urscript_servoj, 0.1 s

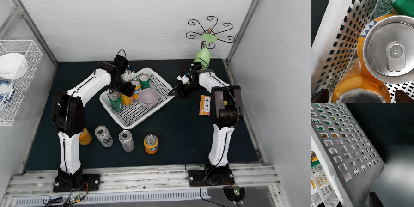R joints 3 117 86 -46 -47 20, 413 -154 90, 9 73 -68, -14 -66 -73, 21. L joints -26 121 106 -57 0 2, 436 98 107, 27 -14 -95, -46 -89 -1, 82. Camera -151 -40 892, 54 -2 -84, -4 -100 0
servoj([0.0580, 2.0497, 1.5040, -0.8116, -0.8126, 0.3455]) # right
rq_move(194) # right
servoj([-0.4569, 2.1183, 1.8518, -0.9947, -0.0004, 0.0357]) # left
rq_move(18) # left

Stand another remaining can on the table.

servoj([0.0716, 2.0607, 1.5089, -0.7432, -0.8589, 0.3970]) # right
rq_move(255) # right
servoj([-0.4561, 2.1235, 1.8315, -0.9848, -0.0030, 0.0292]) # left
rq_move(16) # left
